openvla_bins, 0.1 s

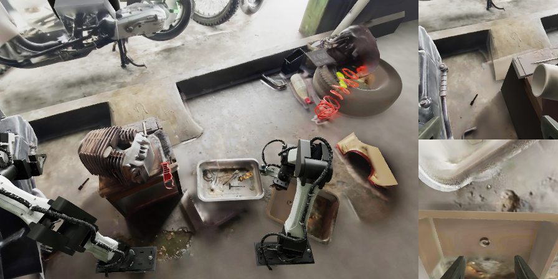R 344 220 1170, 1 59 81, 44 -73 52, 47. L -588 59 776, -4 -37 93, 100 -6 2, 94. Camera 865, 0 -56 -83

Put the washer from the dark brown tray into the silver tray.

135 132 125 128 136 140 131 128 128 128 128 128 128 255
